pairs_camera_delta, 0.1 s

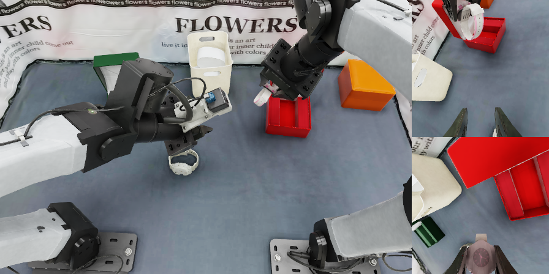R 131 -101 590, -27 24 93, 78 63 7, 32. L -4 -28 576, 64 -6 76, 32 93 -19, 33. Camera 607, -1 -51 -86

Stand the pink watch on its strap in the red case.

R: position x=+19 y=+3 z=+11 rotation rx=+7.1 ry=+6.7 rz=-8.6 grip=-5 | L: position x=-10 y=+5 z=+10 rotation rx=-5.3 ry=-6.6 rz=+6.2 grip=-1
